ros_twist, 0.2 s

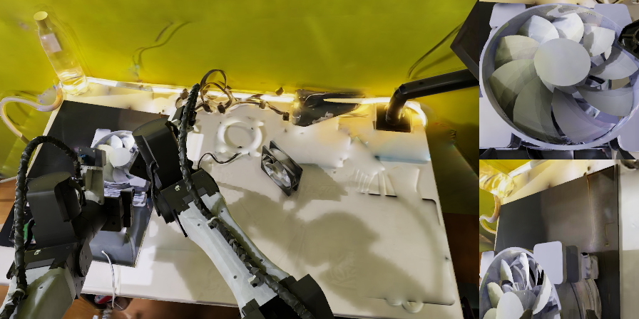R 368 333 111, 44 67 -60, 26 -73 -63, 35. L 273 370 96, 74 27 -62, 34 -94 -1, 79. Camera 71 11 754, 48 21 -85, 41 -91 0

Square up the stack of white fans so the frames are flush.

right_twist: {linear: {x: -0.008, y: 0.011, z: 0.000}, angular: {x: 0.00, y: 0.00, z: 0.00}}
right_gripper: {position: 0.034}
left_twist: {linear: {x: -0.078, y: -0.006, z: 0.062}, angular: {x: 0.02, y: -0.08, z: 0.00}}
left_gripper: {position: 0.080}
